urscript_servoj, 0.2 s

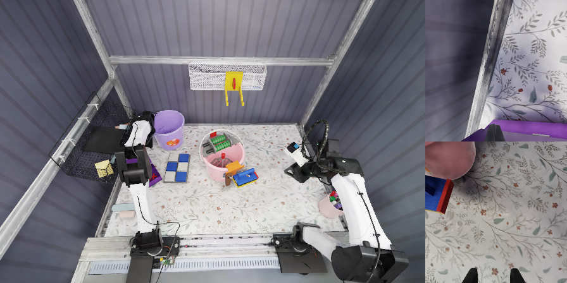R joints -8 60 63 -67 -24 -37, 238 -271 230, 47 34 -81, 56 -83 -3, 28. L joints 7 127 113 -69 -34 -4, 442 458 131, 3 57 -82, 25 -80 -55, 0. Camera -141 71 878, 64 -2 -76, -2 -100 1
servoj([-0.1428, 1.0435, 1.1010, -1.1711, -0.4152, -0.6477]) # right
rq_move(177) # right
servoj([0.1193, 2.2087, 1.9772, -1.2078, -0.5886, -0.0772]) # left
rq_move(255) # left

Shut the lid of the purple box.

servoj([0.0972, 2.1603, 1.9159, -1.2090, -0.5931, -0.1063]) # left
